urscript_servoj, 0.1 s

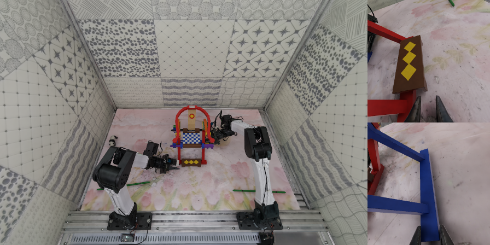R joints 9 141 104 -49 -61 -67, 440 -85 20, -10 87 -49, 96 -4 -28, 24. L joints -16 103 37 3 56 75, 260 89 30, 2 -88 -48, -96 11 -25, 20. Camera -118 57 881, 64 -1 -77, 0 -100 0
servoj([0.1653, 2.4538, 1.8134, -0.8469, -1.0613, -1.1699]) # right
rq_move(189) # right
servoj([-0.2747, 1.7896, 0.6390, 0.0550, 0.9798, 1.3035]) # left
rq_move(200) # left

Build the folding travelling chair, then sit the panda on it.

servoj([0.1738, 2.4529, 1.8102, -0.8470, -1.0638, -1.1900]) # right
rq_move(196) # right
servoj([-0.2458, 1.7888, 0.6448, 0.0695, 0.9311, 1.2676]) # left
rq_move(201) # left
